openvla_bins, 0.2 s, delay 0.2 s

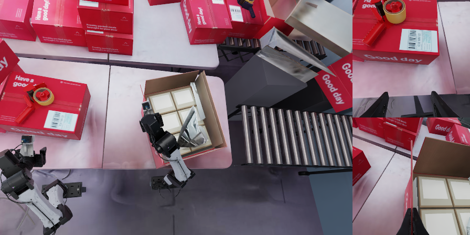R -134 -21 1027, -27 -58 77, 95 -29 12, 4. L -636 145 964, -18 -41 89, 97 8 23, 62. Camera 1415, 24 -31 -92

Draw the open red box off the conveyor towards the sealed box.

128 130 127 128 129 127 0 128 128 128 128 128 128 166
